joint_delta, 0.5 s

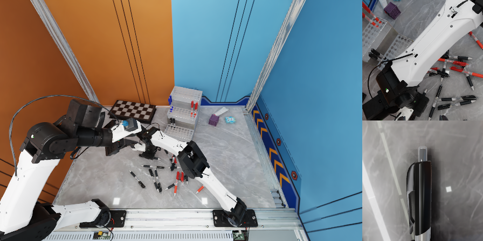R joints 51 148 132 -62 -7 -24, 321 134 15, 3 23 -97, 97 -25 -3, 10. L joints -34 69 107 -80 18 40, 189 114 404, 39 -63 -68, -92 -25 -29, 28. Camera -126 -55 878, 65 0 -76, 0 -100 0

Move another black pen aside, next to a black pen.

R504500494533515508490 L500500500500500500501
